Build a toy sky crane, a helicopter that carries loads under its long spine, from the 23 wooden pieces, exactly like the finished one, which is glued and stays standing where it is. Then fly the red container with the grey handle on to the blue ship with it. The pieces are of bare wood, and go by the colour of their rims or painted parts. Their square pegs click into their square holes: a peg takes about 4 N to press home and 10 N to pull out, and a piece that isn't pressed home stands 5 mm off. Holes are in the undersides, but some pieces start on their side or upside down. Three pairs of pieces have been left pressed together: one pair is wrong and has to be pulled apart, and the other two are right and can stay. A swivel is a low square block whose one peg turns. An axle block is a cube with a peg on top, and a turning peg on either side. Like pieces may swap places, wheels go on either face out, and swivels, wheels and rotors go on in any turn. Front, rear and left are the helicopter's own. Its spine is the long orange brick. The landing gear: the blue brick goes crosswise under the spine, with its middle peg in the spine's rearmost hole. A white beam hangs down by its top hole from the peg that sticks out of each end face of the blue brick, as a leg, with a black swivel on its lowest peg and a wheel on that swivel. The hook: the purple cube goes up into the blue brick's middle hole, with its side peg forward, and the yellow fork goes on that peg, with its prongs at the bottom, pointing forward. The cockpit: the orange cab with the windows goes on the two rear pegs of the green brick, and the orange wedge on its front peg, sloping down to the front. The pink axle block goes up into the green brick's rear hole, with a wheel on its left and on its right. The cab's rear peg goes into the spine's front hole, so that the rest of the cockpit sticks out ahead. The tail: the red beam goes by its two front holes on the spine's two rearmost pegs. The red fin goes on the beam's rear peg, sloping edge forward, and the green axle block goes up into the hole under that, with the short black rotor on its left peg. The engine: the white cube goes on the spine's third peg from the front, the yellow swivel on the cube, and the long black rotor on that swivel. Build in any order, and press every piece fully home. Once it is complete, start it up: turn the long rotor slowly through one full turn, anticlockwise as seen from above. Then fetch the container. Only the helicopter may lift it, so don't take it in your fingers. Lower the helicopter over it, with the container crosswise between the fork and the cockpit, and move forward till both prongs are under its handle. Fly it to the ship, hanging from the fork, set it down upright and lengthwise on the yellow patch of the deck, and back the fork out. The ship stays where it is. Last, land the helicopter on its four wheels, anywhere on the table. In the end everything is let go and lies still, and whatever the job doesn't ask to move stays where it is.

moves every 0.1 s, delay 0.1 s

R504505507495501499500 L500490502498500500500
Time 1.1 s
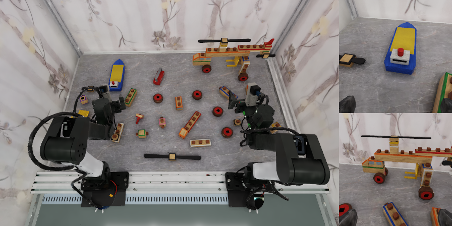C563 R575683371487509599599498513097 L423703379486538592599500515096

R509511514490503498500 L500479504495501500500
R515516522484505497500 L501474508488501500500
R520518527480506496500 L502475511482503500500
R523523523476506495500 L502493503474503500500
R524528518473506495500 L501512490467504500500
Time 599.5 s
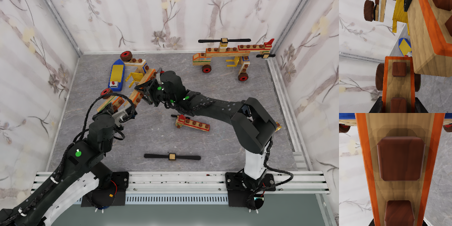C563 R461672364412531535525595480031 L440668343494534594543586472031

R501489501502500503490
R501492501
R502495500
R502495500
R502496501
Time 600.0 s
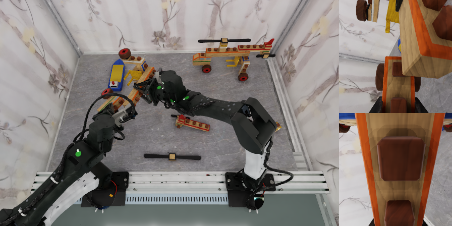C563 R461670364411527535523596482031 L441668343495534594543586471031

R502496501
R502497501
R502498501
hold
hold
R500502500
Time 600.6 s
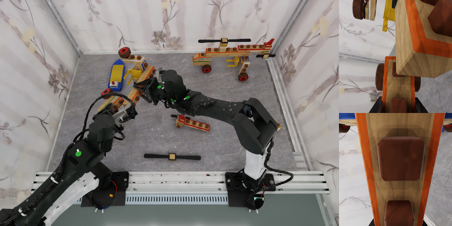C563 R461668364410527535522596483031 L441668343495534594543586471031

hold
R500502500
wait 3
R500502500
hold
L502501499
L504500498
R500502500 L505500497501499501490
R500502500 L505499497
R500502500 L504498497502497500490
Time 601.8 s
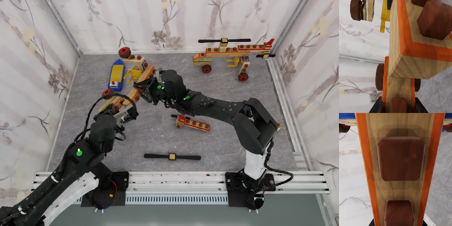C563 R461668364410527535522596482031 L443669343495535594541586470031

L501498497501496500490
L499498498501496499490
L498497498501497499490
L497496498502497498490
L498495499502498499490
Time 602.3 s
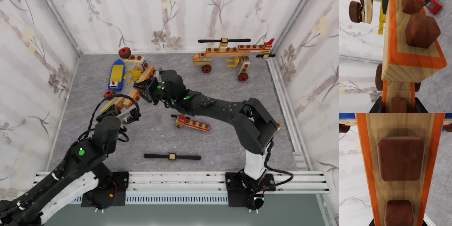C563 R461668364410527535522596482031 L443669343494535594540587470031

L498496499502498499490
L499496499
L499496499
L499496499
L499497499
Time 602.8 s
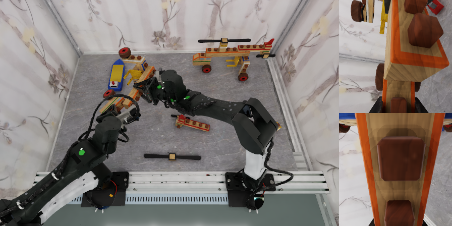C563 R461668364410527535522596482031 L443669342493534594541587472031

hold
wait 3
L501501500
L502501500499501500490
L502501500
L502501500
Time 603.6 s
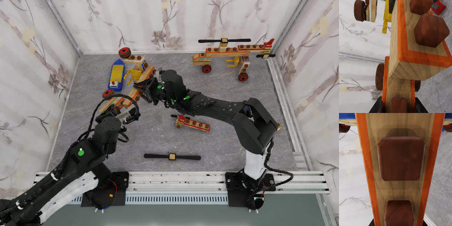C563 R461668364410527535522596482031 L443668342492533594542587473031

L502501500
L502501500
hold
hold
hold
hold
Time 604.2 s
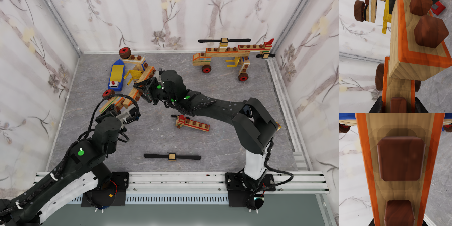C563 R461668364410527535522596482031 L443668342492533594542587473031

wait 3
L502501500
L502501501
L503502501
L503502501
L504502502
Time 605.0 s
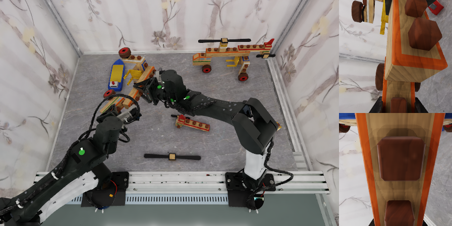C563 R461668364410527535522596482031 L444669342493534594541587471031

L503501502
L503501502
L504501502
L504500501
L504500500
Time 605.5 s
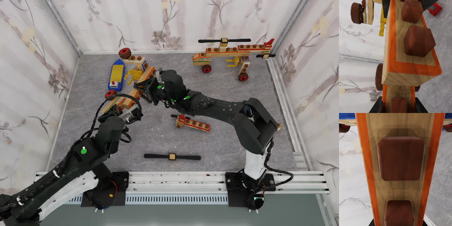C563 R461669364411528535522596482031 L445669342492534594541587472031

L503500500
L503500500
L503500500
L503500500
L503500500
L503500501
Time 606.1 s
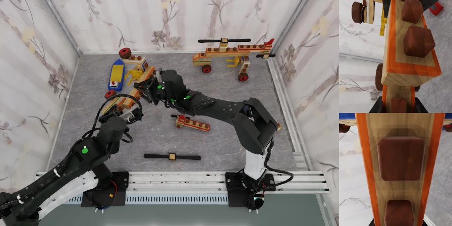C563 R461669364410528535522596482031 L445669342491534594541587472031

L503500501
L503500501
L503500501
L503500500
L503500500
L502500500
L502500500
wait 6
L502499499500498502490
R500499499 L502498498501496504490
L502496497501493508490
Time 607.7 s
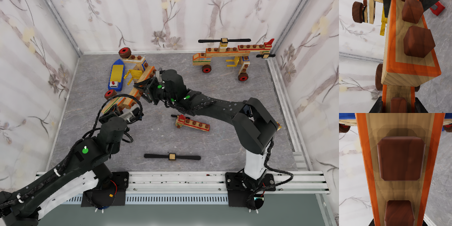C563 R461668364410527535522596482031 L445669342489532594541588475031

L501495496501492511490
L501494495501490513490
L500493494501489514490
L501492493501488515490
R499500498 L501492493502487515490
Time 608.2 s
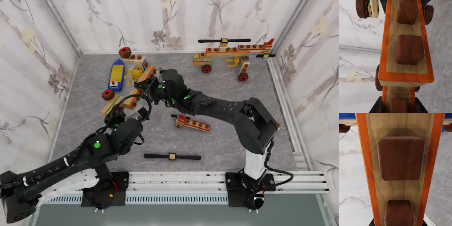C563 R462668364410527535522596483031 L446668342474528592529594480031

R497502500 L504492493502492508490
R496504500499502499490 L506493494502497501490
R494505499 L505496494
R493505500 L506495496501501497490
R494504502 L506495498503502500490
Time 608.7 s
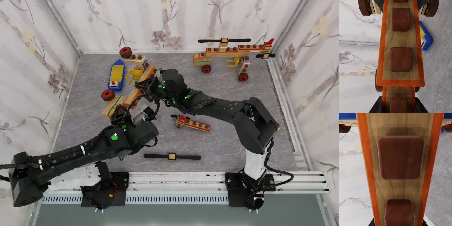C563 R462669365410528535523596482031 L449667341464524590522596483031

R495504502500503500490 L506494498504502503490
R495504502500503500490 L507495498502499501490
R495504502500503500490 L508495497500496498490
R495505502499503500490 L507495497499498494490
R495505502499503499490 L504495498499501490490
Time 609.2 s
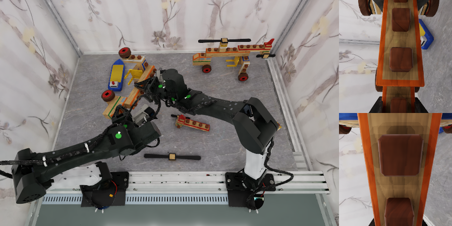C563 R462669365411528536523596482032 L450667341461525589522596483031

R493504500 L502497498501507492490
R494504501 L502497500503510494490
R495504503 L504497502506508500490
R497503504 L506496503506504504490
R499503506 L508495503504498505490
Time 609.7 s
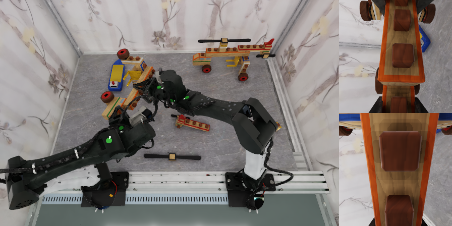C563 R461669364411528535523596482031 L448667339469525592523595482031

R499504505 L509494501502493504490
R499505503 L508494499500493498490
R498504501 L505495497498494494490
R495503496 L499497496500500495490
R495502496 L498496496502505498490
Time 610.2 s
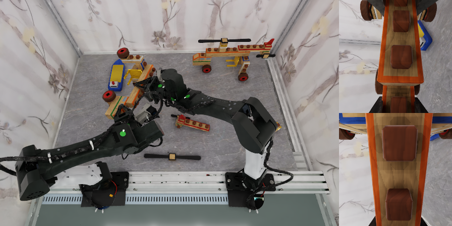C563 R462669366412528538523596482031 L451667341462526589524596482031

R496500496499499501490 L495496498503504501490
R498499496 L494497499503502503490
R501497497500498501490 L493497500502499505490
R502497496500497501490 L491498501502498506490
R502496495499497502490 L490498500502498506490
